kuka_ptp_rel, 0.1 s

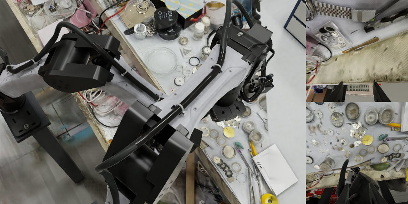R joints 16 119 106 -78 1 31, 379 -120 113, -1 0 -100, -26 -97 0, 30. L joints -49 140 91 -68 6 -14, 199 -19 -75, -36 27 -89, -55 -83 -3, 44. Camera 83 -305 823, 25 36 -90, 83 -56 0

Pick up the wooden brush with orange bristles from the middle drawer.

R: GRIP(30.3)
L: PTP_REL {A1 -0.09, A2 0.57, A3 0.33, A4 0.20, A5 0.04, A6 -0.08}
L: GRIP(42.9)
